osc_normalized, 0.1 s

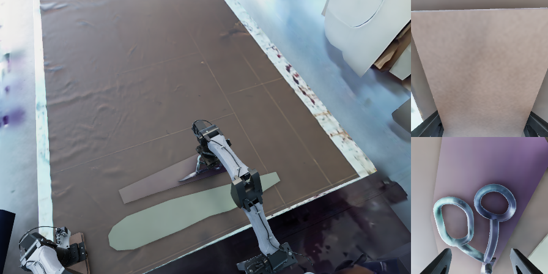R 482 -152 68, 2 1 -100, -99 -17 -2, 69. L 294 496 25, -3 4 -100, 6 -100 -4, 86. Camera 68 22 1063, 47 -18 -86, -36 -93 0

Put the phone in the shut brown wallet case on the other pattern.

[0.000, 0.000, 0.000, 0.000, 0.000, 0.000, -0.51, 0.000, -0.001, -0.004, 0.003, -0.002, 0.002, -0.72]
